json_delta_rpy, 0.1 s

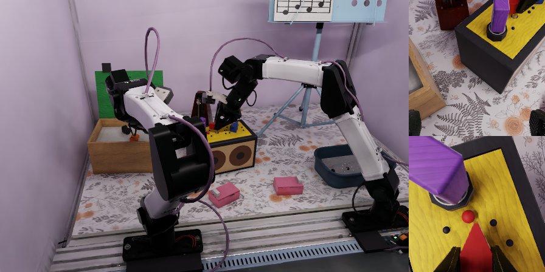R 356 98 159, 7 51 -86, 99 -13 0, 18. L 242 277 233, 62 -48 -62, -61 -79 1, 71. Camera -568 289 688, 84 -13 -52, -15 -99 1

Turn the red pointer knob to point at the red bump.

{"right": {"position": {"x": -0.8, "y": -0.9, "z": -1.2}, "rotation": {"roll": -0.2, "pitch": 0.2, "yaw": 0.0}, "grip": 0.13}, "left": {"grip": 0.77}}
